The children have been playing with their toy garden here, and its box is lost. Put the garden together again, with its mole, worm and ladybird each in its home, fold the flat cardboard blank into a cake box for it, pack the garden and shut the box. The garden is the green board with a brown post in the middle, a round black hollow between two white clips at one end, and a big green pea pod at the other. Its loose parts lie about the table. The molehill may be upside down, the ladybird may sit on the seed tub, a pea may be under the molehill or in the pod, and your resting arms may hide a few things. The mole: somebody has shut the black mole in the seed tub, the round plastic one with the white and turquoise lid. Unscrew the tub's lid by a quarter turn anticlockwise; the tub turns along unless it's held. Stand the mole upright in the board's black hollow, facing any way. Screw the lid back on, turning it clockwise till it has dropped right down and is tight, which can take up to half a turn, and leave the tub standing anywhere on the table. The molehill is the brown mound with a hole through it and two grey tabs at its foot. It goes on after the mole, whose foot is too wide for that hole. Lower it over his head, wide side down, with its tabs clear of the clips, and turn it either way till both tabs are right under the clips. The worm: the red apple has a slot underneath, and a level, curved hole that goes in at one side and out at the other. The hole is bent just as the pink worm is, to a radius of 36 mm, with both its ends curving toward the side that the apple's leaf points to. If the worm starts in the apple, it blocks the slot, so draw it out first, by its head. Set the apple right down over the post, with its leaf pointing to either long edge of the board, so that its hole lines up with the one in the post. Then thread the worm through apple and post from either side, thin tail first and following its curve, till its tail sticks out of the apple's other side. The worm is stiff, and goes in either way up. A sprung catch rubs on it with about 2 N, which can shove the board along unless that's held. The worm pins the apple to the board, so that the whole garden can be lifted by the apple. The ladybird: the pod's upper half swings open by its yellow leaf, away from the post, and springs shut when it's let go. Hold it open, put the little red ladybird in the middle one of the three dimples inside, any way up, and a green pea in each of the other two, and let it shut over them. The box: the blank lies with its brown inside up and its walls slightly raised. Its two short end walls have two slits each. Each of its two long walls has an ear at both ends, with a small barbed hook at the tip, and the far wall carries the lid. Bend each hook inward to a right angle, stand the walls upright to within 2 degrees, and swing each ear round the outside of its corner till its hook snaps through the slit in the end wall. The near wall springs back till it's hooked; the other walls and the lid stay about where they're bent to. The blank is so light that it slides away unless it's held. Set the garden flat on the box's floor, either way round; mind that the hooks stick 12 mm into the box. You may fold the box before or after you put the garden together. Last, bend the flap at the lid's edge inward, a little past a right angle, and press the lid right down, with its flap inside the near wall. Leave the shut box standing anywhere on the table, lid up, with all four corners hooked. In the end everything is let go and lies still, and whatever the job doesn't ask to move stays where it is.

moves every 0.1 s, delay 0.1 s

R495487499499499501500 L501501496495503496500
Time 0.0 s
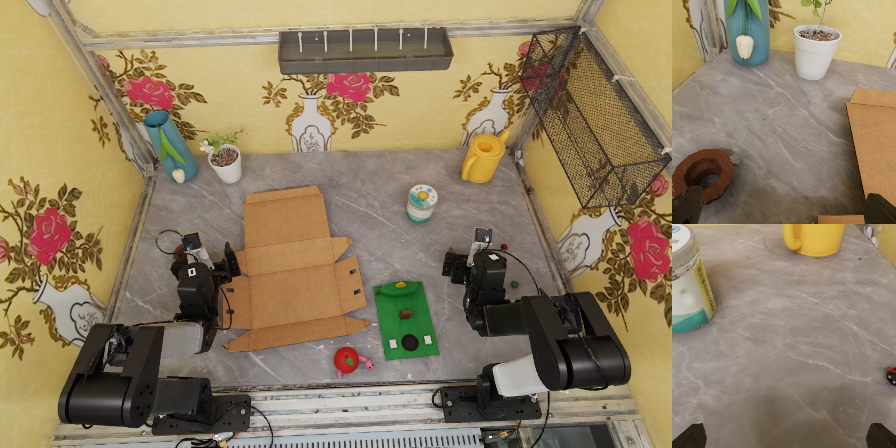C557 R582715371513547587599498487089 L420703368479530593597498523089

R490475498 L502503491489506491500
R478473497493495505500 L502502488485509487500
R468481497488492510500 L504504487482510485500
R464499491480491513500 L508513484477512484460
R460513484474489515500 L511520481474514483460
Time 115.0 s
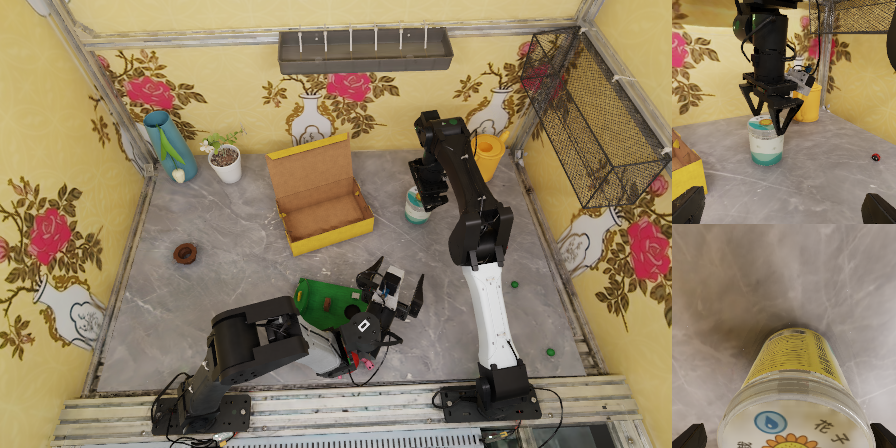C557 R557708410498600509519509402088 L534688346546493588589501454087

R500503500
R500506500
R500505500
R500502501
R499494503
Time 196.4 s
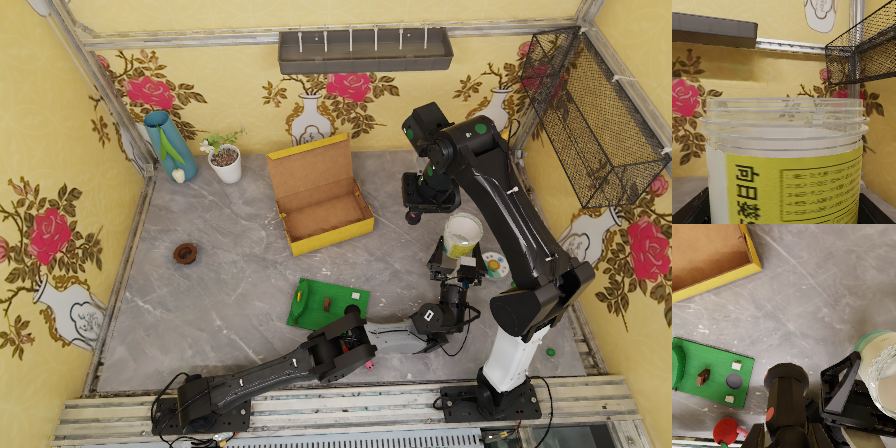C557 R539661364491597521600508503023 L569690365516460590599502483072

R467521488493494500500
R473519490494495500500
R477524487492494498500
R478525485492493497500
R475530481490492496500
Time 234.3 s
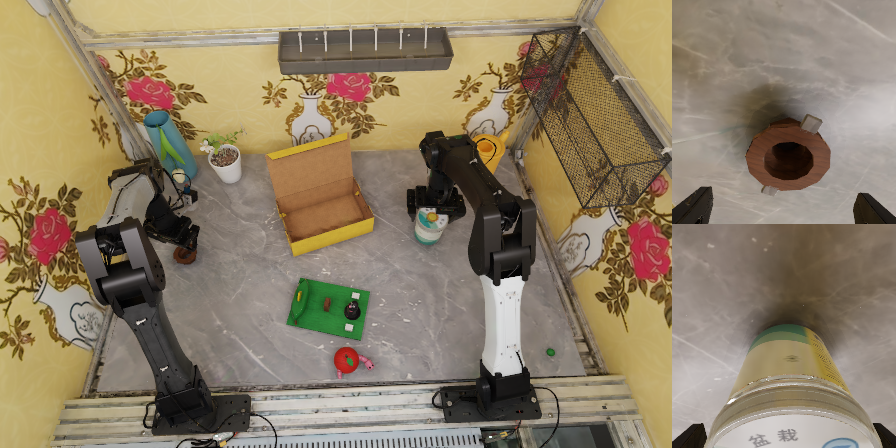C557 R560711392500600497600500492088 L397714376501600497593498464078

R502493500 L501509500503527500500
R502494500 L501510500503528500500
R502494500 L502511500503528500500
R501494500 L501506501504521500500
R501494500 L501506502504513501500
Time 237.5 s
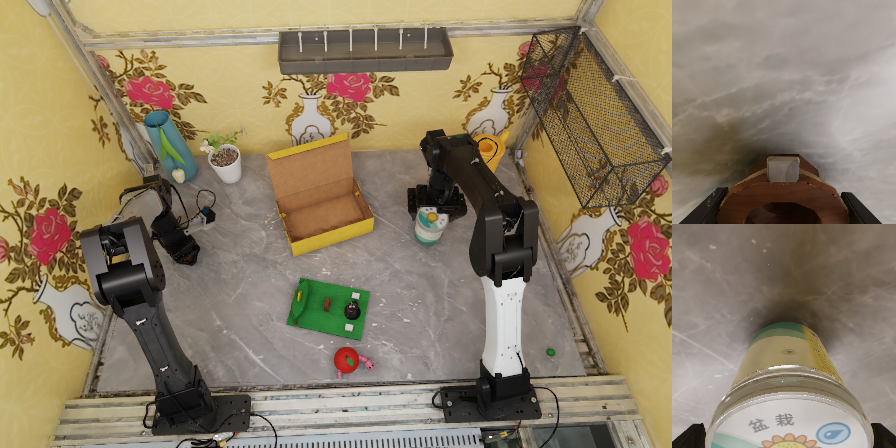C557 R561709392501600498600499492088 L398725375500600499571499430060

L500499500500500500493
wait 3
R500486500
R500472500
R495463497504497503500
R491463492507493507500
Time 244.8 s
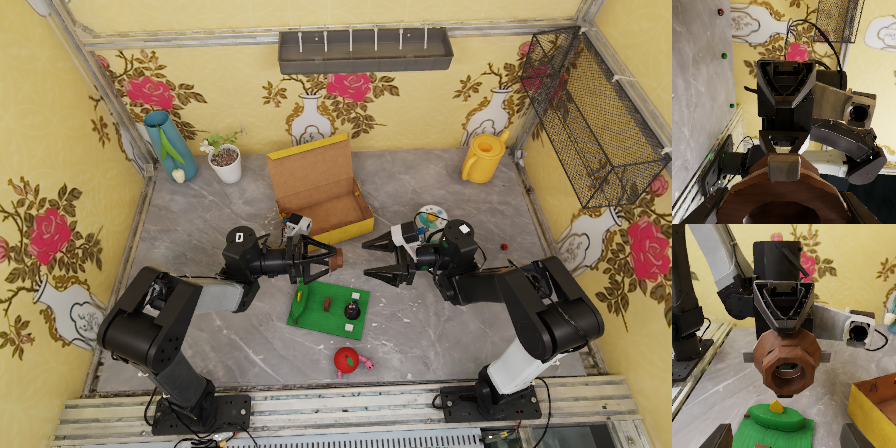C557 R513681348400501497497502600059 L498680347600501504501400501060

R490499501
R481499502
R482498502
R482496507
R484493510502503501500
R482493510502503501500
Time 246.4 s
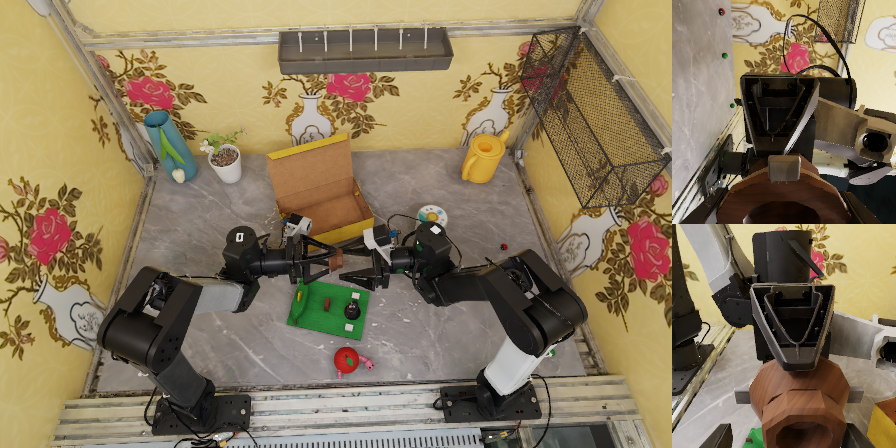C557 R500682346400502495495504600059 L498680347600501504501400502060

R497493506503502501500
R497492506503502501500
R498493505
R499495503
R500498502
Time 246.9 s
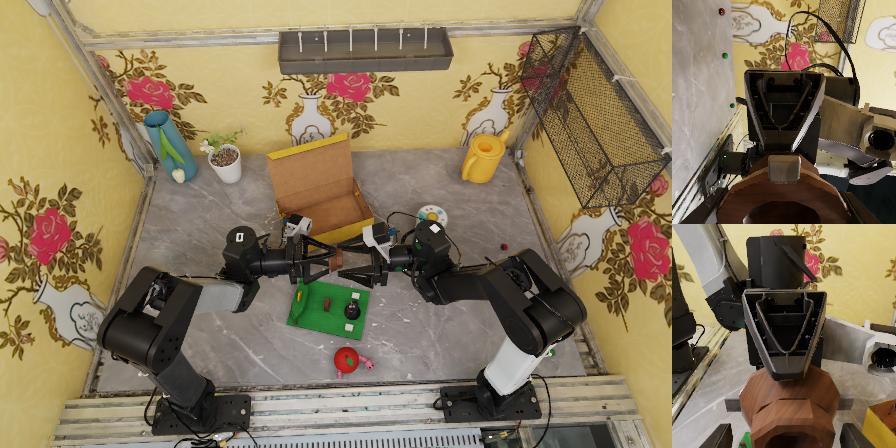C557 R499681348400501497497503600059 L498681347600501504501400502060

R500498500
hold
hold
hold
R500498499
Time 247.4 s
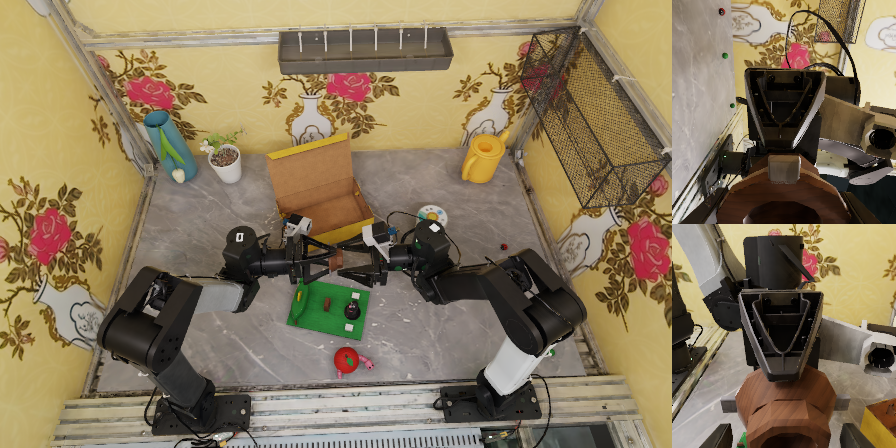C557 R499681348400502498498503600059 L498681347600501504501400502060

R500498499
R500498500
R500498500
R500498500
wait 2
R500499499500499500492
R500499499500499500492
R500499499500499500484
R500500499500500500484
R500501500500500500484
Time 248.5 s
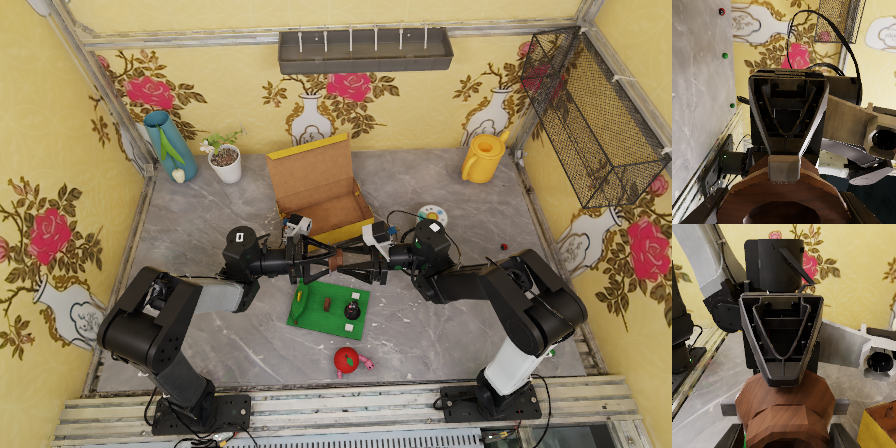C557 R499681348400501497497502600044 L498681347600501504501400502060

R500501500500500500484
R500501499500500500492
R500501500500500500484
R500501500500500500492
R500501500500500500492
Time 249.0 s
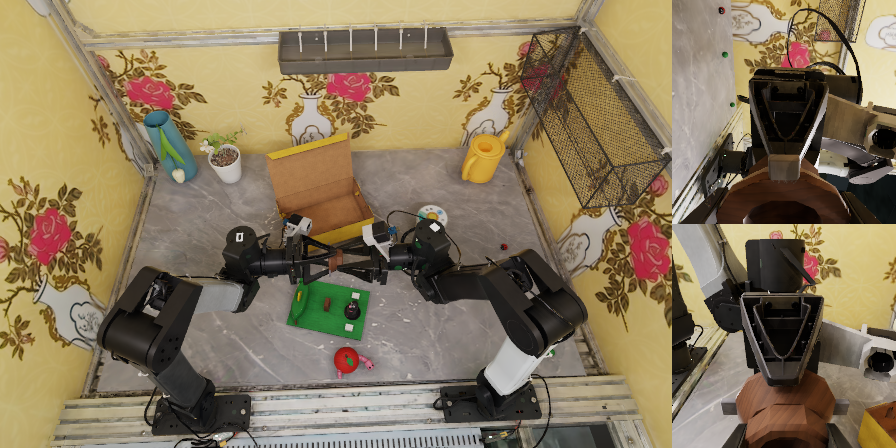C557 R499681348400501497497502600040 L498681347600501504501400502060

R500501500500500500492
hold
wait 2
L500499500500500500521
L500499500500500500521
L500499500500500500514
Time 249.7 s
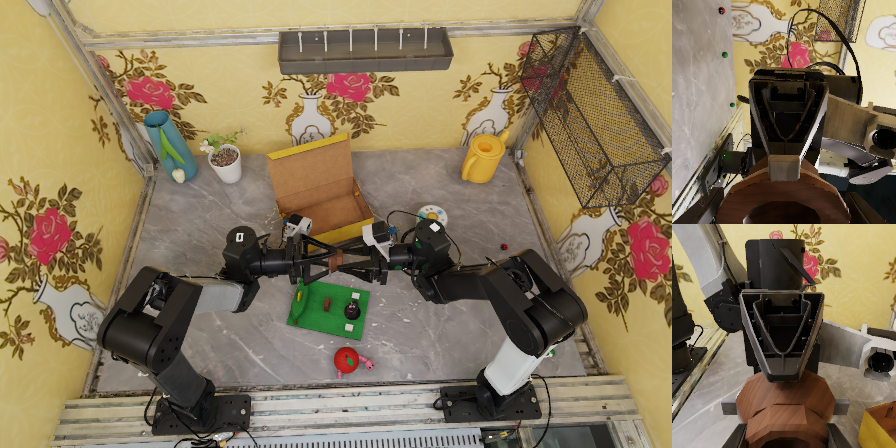C557 R499681348400501497497502600040 L499681347600501504501400502079

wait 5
L486499500
L472499499
L466501498501501505500
L466502494502503510500
R512502500 L477505489503506517493
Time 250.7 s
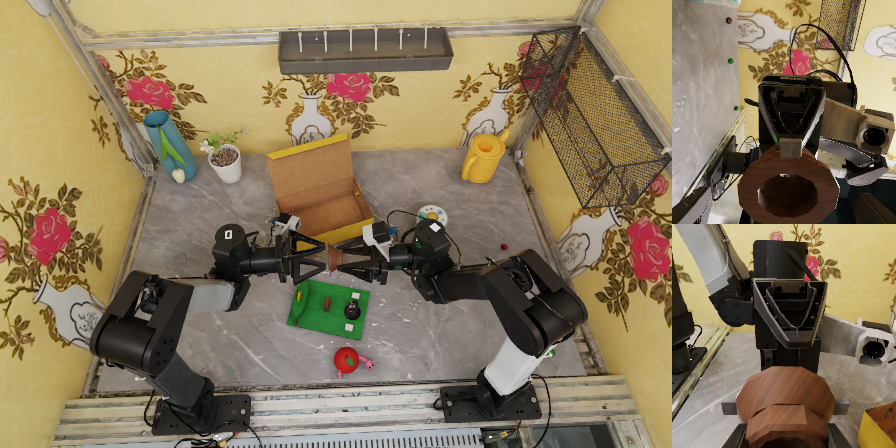C557 R499680348400501497497501600040 L491681349600504507504400502079

R525502499500500498490 L486510488502508522493
R529506497501498491490 L489519487499507527486
R527506493503496484490 L487526483497506531486
R518507487505492479490 L485526482497506533486
R514513486504491475490 L484524480499506535486
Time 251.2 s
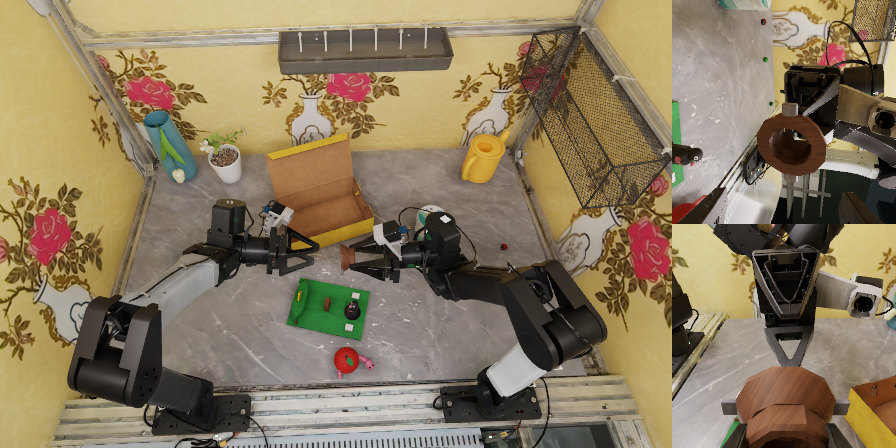C557 R506680349400509498498497600039 L487680350596527504527404495059

R514524483500492472490 L484526479498506534486
R516529479499492469490 L484531479496506533486
R519526477500493467490 L484531482496505533486
R520523477501493467490 L484527487497504532489
R519523475501492468490 L485525489499504531494
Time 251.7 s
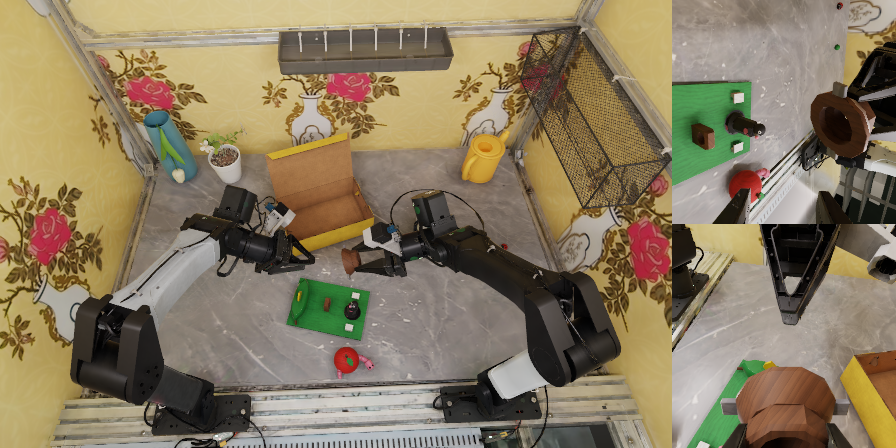C557 R509684348408539493488489599039 L484685346579561500561421490034

R519523475500492469490 L485525491499504531500
R519521478501493470490 L485527493499503531500
R519520481501494470490 L485527494499503531500
R519519482501494470490 L484528494500502531500
R519518484501495470490 L484528495500502531500
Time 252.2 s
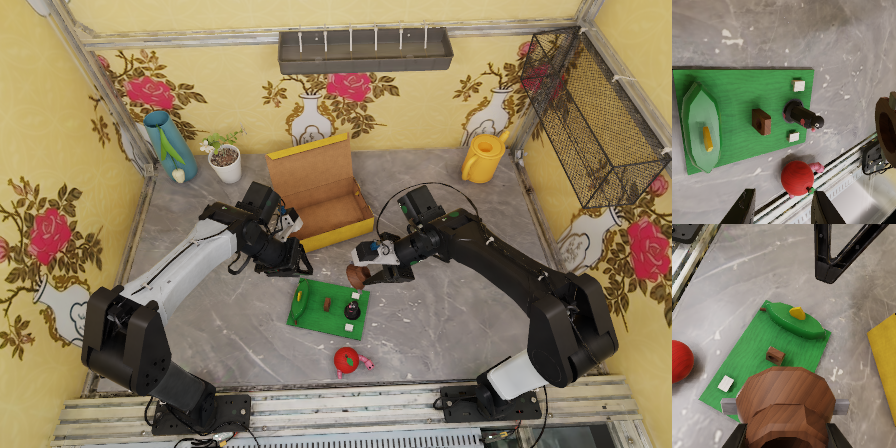C557 R513690343428569490475487596039 L481692344553585498584448484030

R520517485501495470490 L484528496501502531500
R521516485502496470490 L484528498501501531500
R522514486502496470490 L483527498501500530500
R522513487502496471490 L483525498501499529500
R519509490501498478490 L484518499501498522500
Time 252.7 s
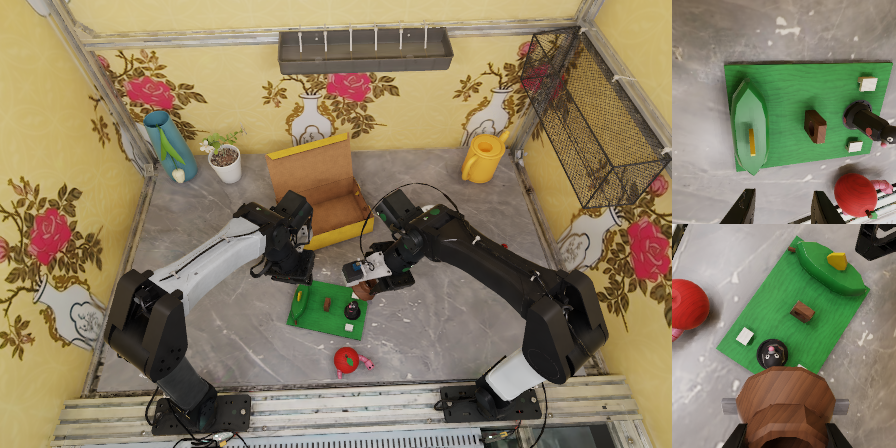C557 R516695339455589492463489592039 L479702343521598499595479476030

R520509490501498478490 L486513499500498518500
R520508490501498478490 L487509498500497515500
R516506491500499480490 L489507498499497512500
R516505491500499481490 L490506497498497509500
R517505491500500481490 L492504496498498507500
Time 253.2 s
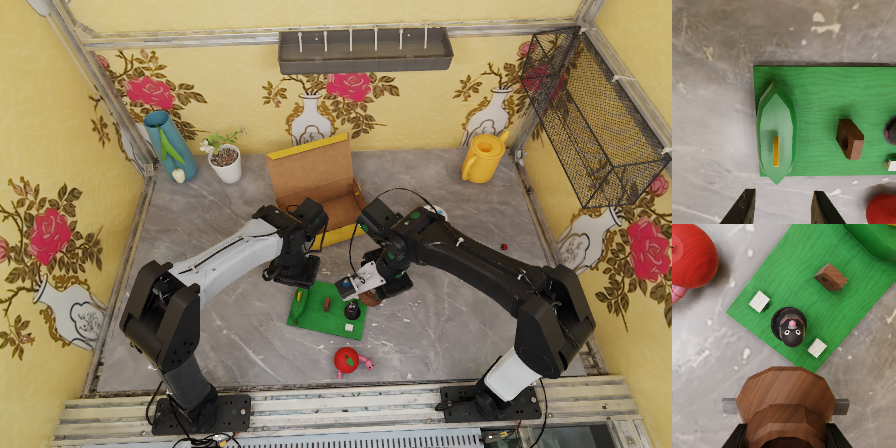C557 R519698337477597497455492589039 L477706344504600501597496475030

R518504490501500480490 L493503496498498505500
R516502491500501484490 L494503496497498505500
R516501492499502486490 L494503495497498504500
R515501493499502487490 L496503496497498503500
R513500493498502490490 L497502496498499502500
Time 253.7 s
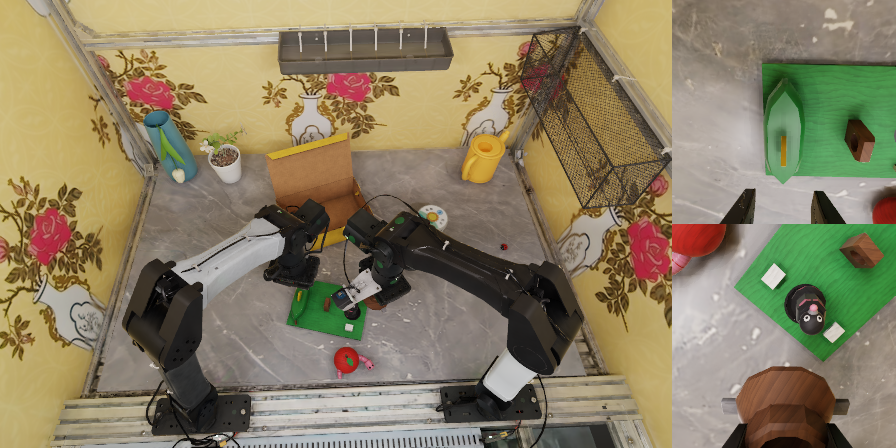C557 R521700336493600501451496587039 L476706344501600501597499476030

R511499493498502492490 L498501497
R511497493497503494490
R510497493497503495490
R509497493496502496490
R508497493496502496490
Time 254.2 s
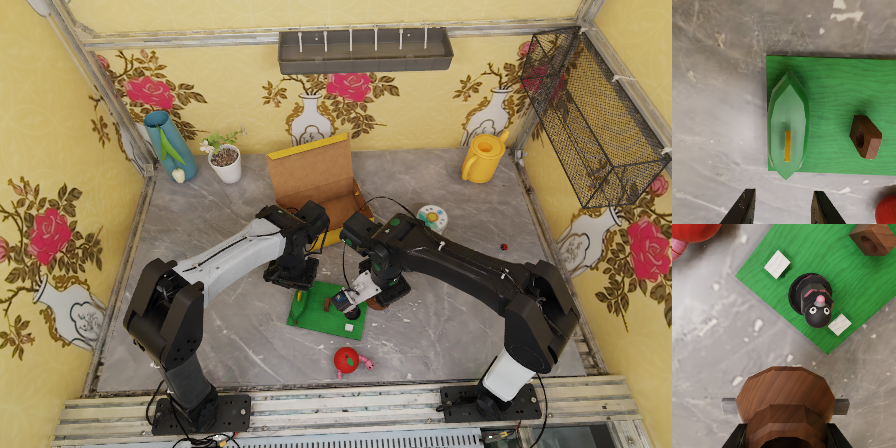C557 R522701336498600502451497587039 L475706343499600499597500477030

R507498494497502497490
R506499495497502497490
R504500496
R502500498
hold
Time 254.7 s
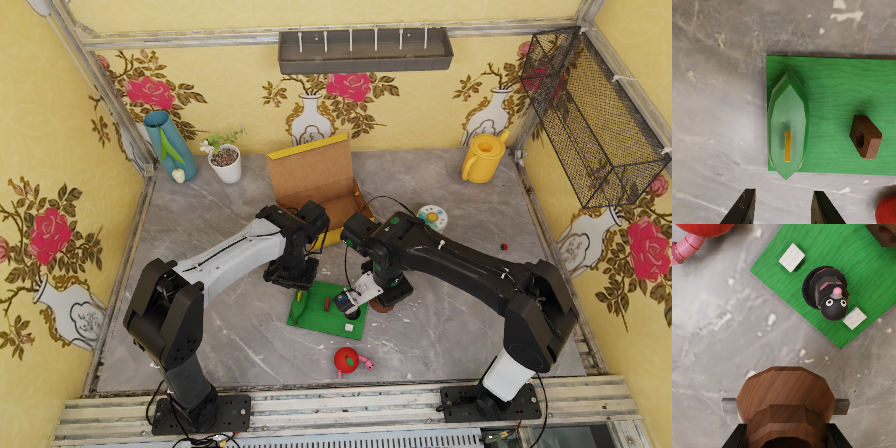C557 R524700334502600499453501588039 L475706343499600499597500477030

hold
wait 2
L501510500
L501518500
L501522500
L501523500
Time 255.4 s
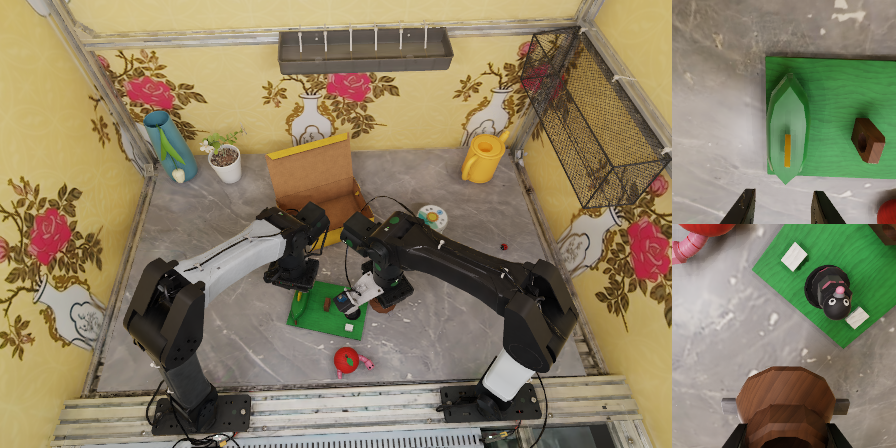C557 R524700334502600499453502588039 L475709343499600499597501477030

L503519502501501500500
L504516502
L503514502
L502514501
L501514501
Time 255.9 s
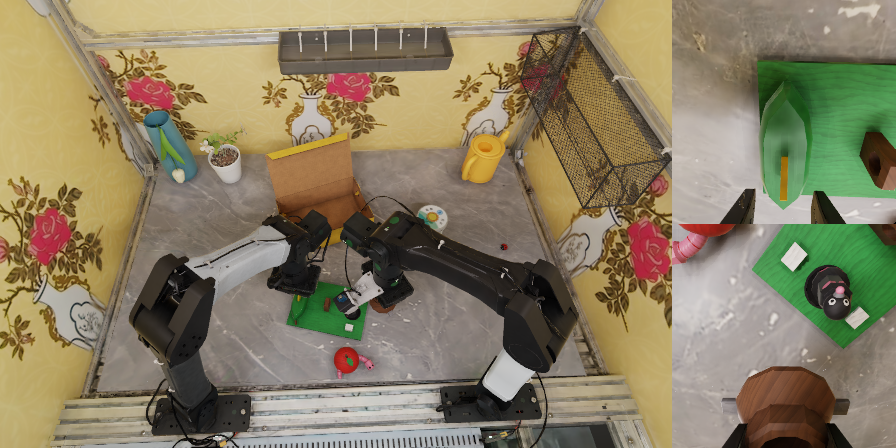C557 R524700334502600499453502588039 L476715342499600499597501476030

L501514500500501500500
L500512500
L500509500
L500506500
L500504500
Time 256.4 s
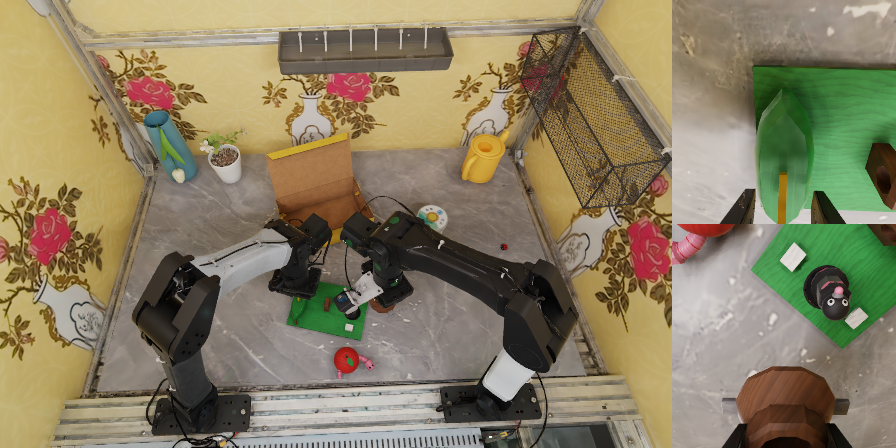C557 R524700334502600499453502588039 L476718343499600499597501476030

L500504500
L499504499
L499504499
L499503499
hold
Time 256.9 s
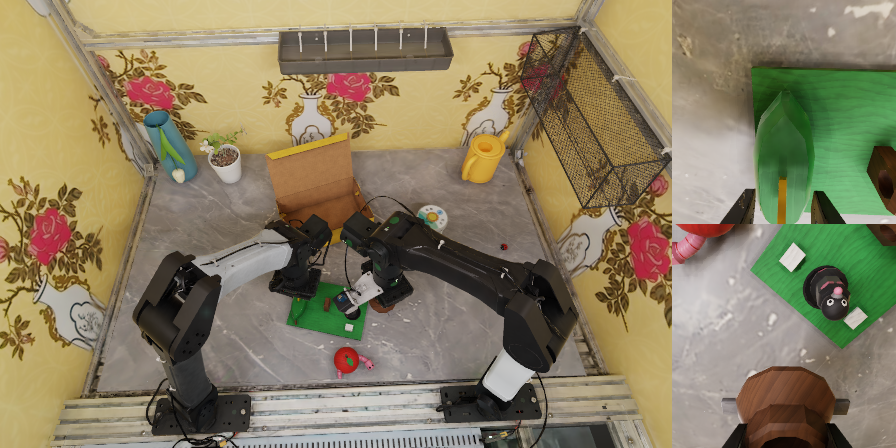C557 R524700334502600499453502588039 L476719342499600499597501476030

hold
hold
hold
L500500500500500500492
L500500500500500500492
L500500500500500500484
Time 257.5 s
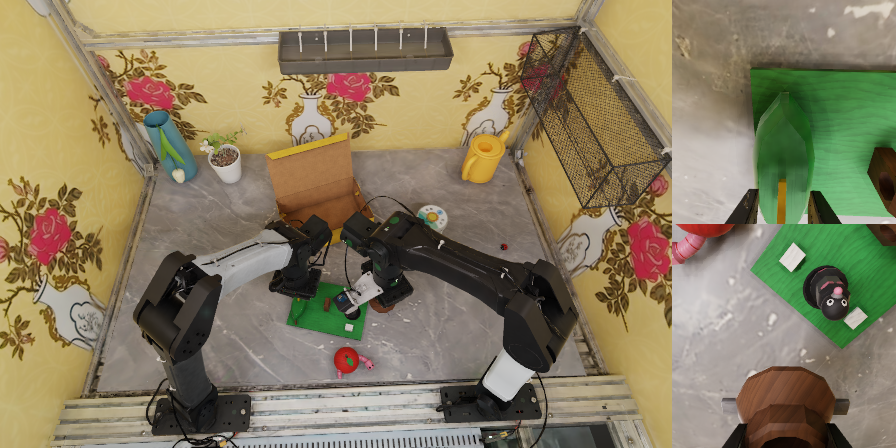C557 R524700334502600499453502588039 L476719343499600499597501476025

L500500500500500500485
L500500500500500500488
L500500500500500500492
L500500500500500500495
hold
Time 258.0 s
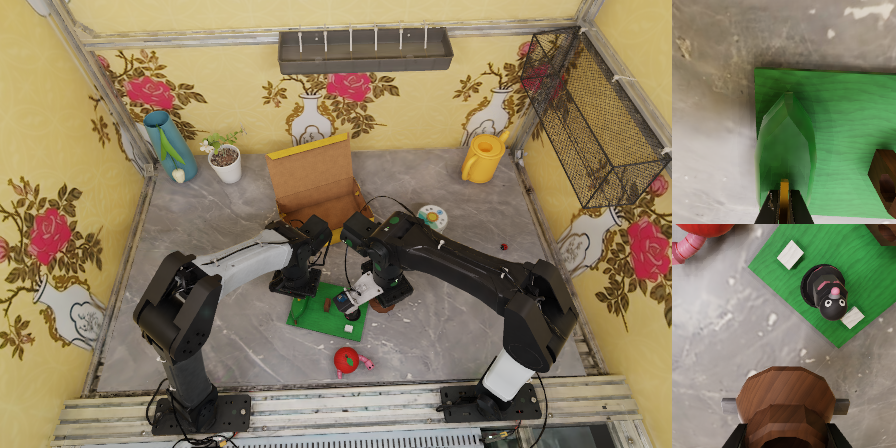C557 R524700334502600499453502588039 L476719343499600499597501476004

hold
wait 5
L498499500498500492496
L496498500496500484496
R490501501 L495497500494501477496
R479503502 L495497500492501474496
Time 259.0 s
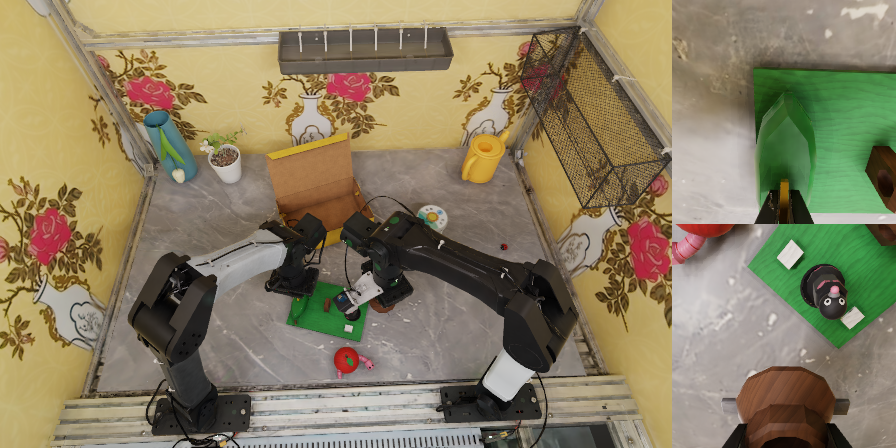C557 R524700335502600499453501588039 L475718343507600498597492476004

R466504503 L496497500493502473496
R463505503 L497498499493502475496
R471504502 L499498499495502480496
R479507501 L498499499495502480496
R485509500 L498499499495502480496
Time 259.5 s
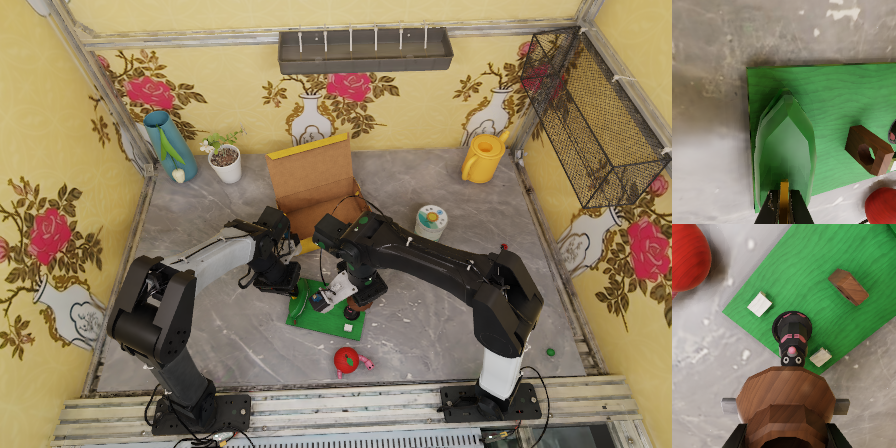C557 R511702336501600500451501587039 L473717343537593490590462478004

R488508500 L498499499495501482496
R492506500 L498500499495502480496
R496502500 L497500500494502477496
L497501500493502473496
L496501500492502472496
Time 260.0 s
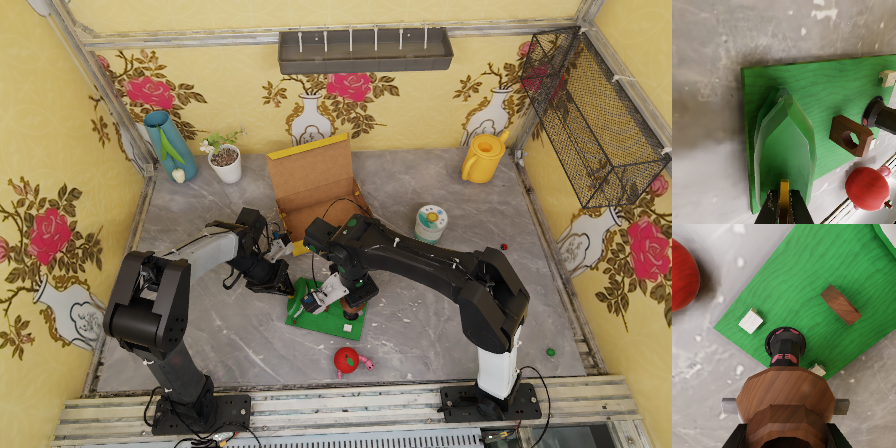C557 R508704336502600499452502588039 L471717344558580485577440481004

L497502499493502472496
L497502499493501472496
L498502499493502473496
L497503499493502473496
L498502499495502479496
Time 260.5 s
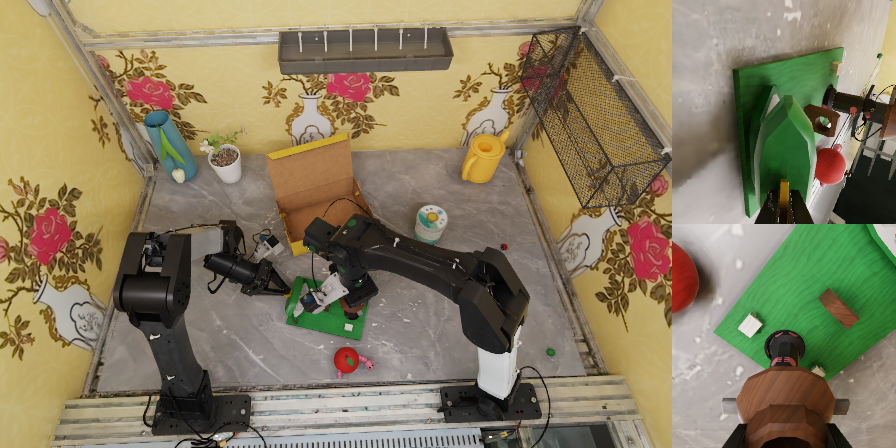C557 R507704336502600499453501588039 L469718345583551479550414488004

L498502497496502484496
L498501497498502492496
L499500497499502496496
L499500496
L499501497
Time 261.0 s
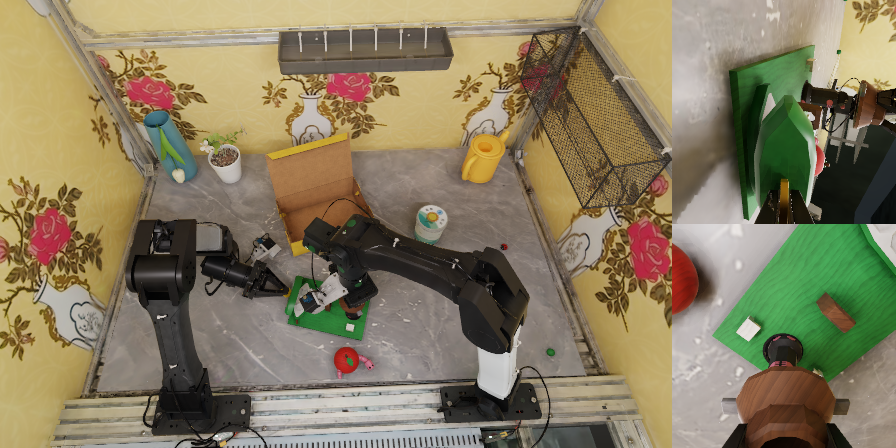C557 R507704336502600499453501588039 L468718345591535477534406492004

L499501498
L499501498
hold
hold
hold
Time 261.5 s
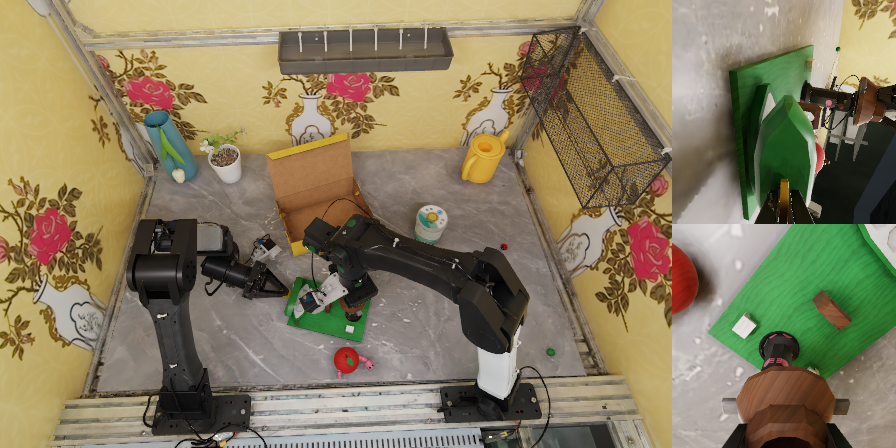C557 R507704336502600499453501588039 L468718344591534476533406492004

hold
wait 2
R503503496500502500490
R505507493500504500490
R505515493500504500490
R506519493
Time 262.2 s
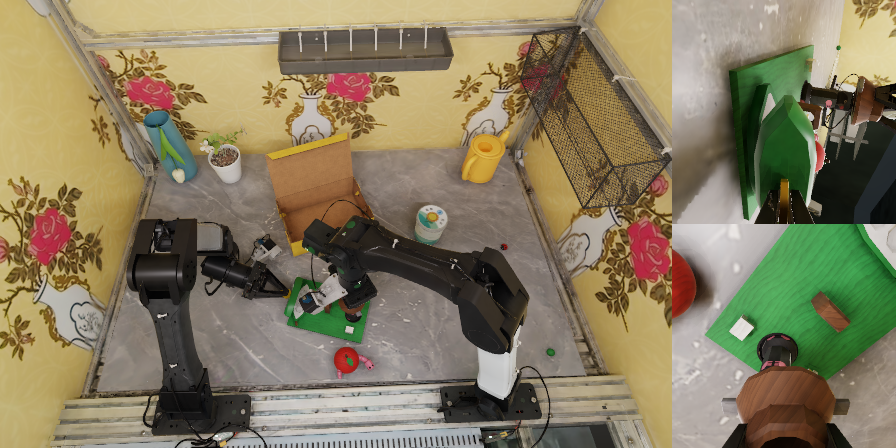C557 R507706335502600499454502589039 L468718344591534476533406491004

R503519497
R500518499
R499518500
R498519500
R499520500
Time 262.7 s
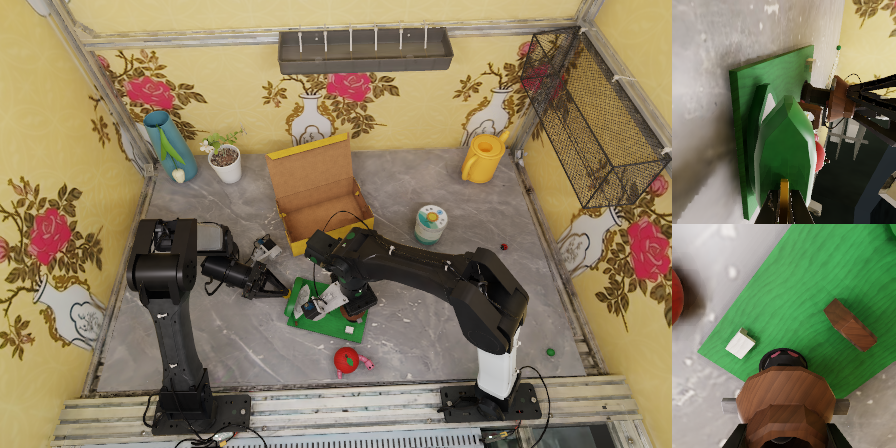C557 R507713335502600500456501590039 L468718344591534476533406491004

R499520499
R501520498
R502518498
R503514497
R504513497
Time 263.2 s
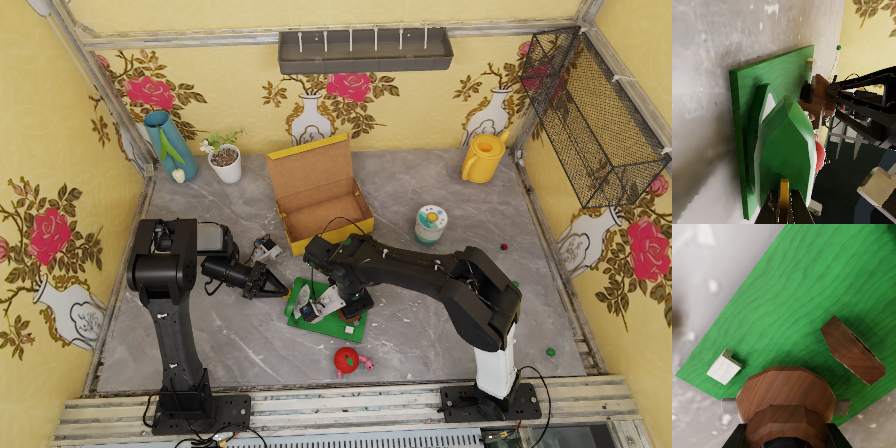C557 R506718335501600500456500590039 L468718344591534476533406491004

R504513497
R505512496
R506510496
R508507495
R510506495
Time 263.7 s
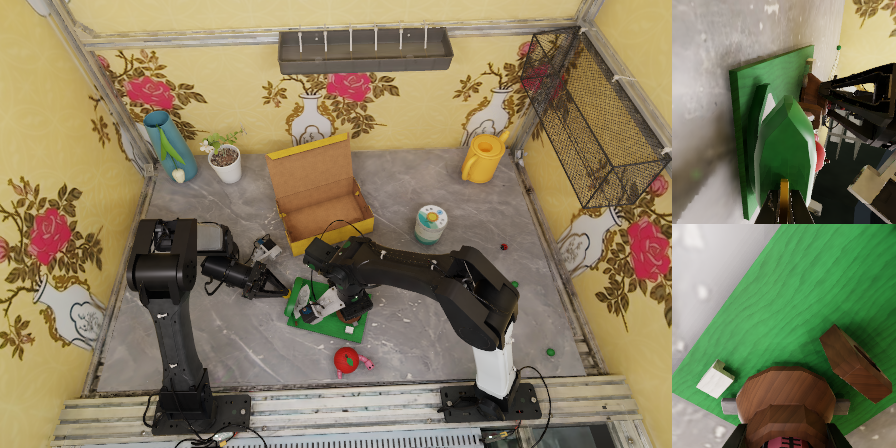C557 R505720336500600501456499590039 L468718344591534476533406491004

R511506494
R512504495
R510503496
R510502496
R510502496
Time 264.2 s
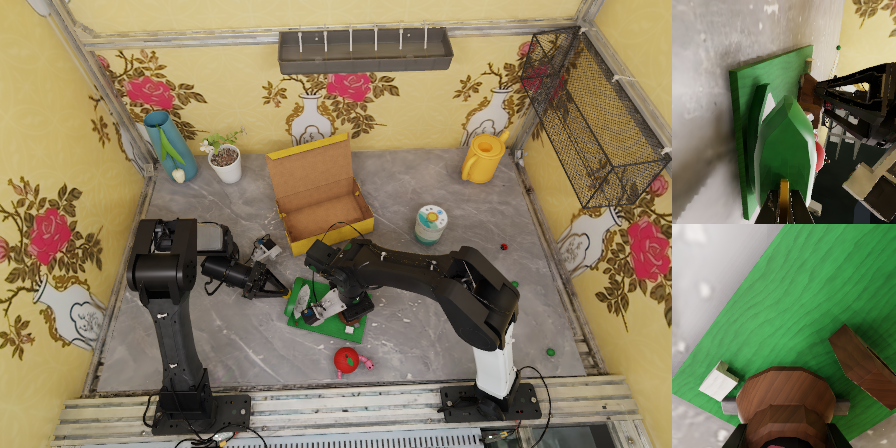C557 R506721335501600500456500590039 L468718344591534476533406491004

R510502496
R510502496
R510502496
R510502496
R509502496
R507502496
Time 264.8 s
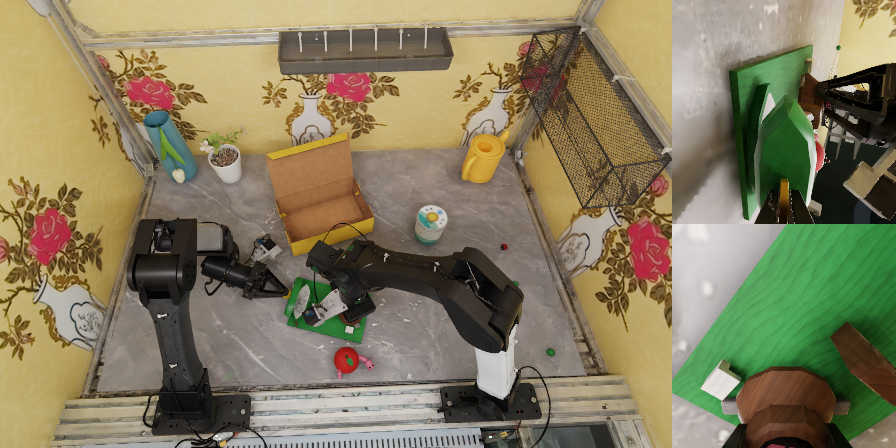C557 R507721335499600501456499590039 L468718344591534476533406491004

R506502496
R506502497
R506502497
R505502497
R505502497
R504502497
R503502498
R503502498
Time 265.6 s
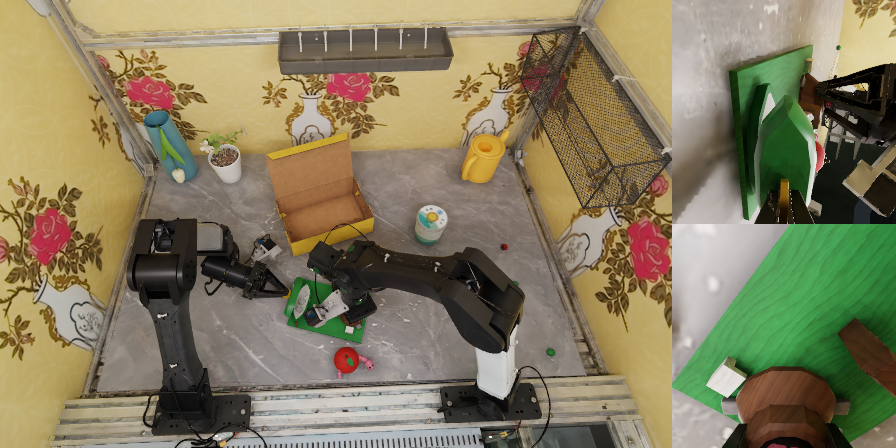C557 R508722334500600501456499590039 L468718344591534476533406491004

R503502498
R502501499
R502501499
R501501499
hold
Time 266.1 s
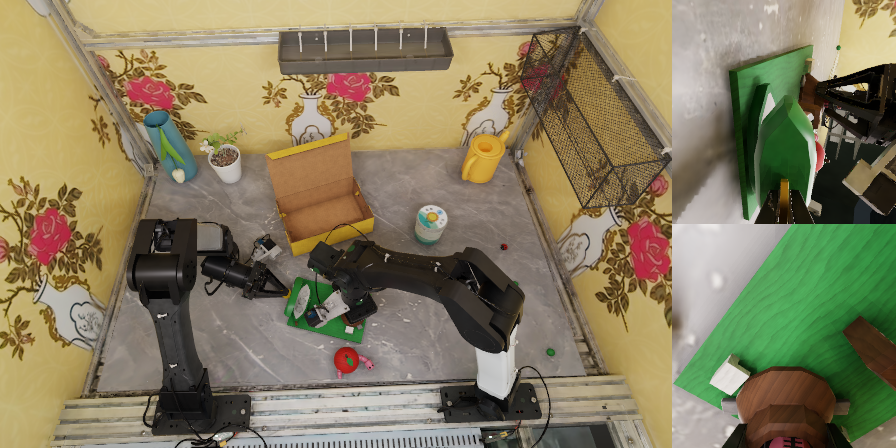C557 R508722334501600500456500590039 L468718344591534476533406491004

hold
hold
hold
R499502501500507500490
R499502502500515500490
R499502502500522500490
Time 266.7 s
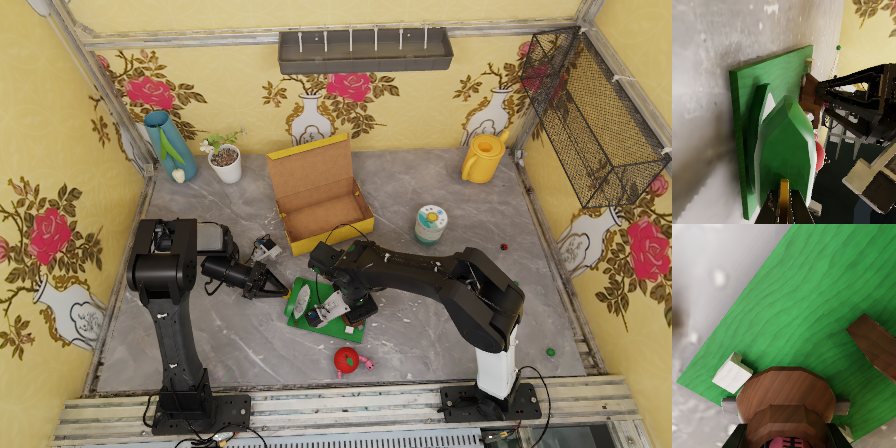C557 R509722334502600500458501591039 L468718344591534476533406491004

R498502501500526500490
R498502501500528500490
R498502501500529500490
R498502501500529501490
R498502501500530500490
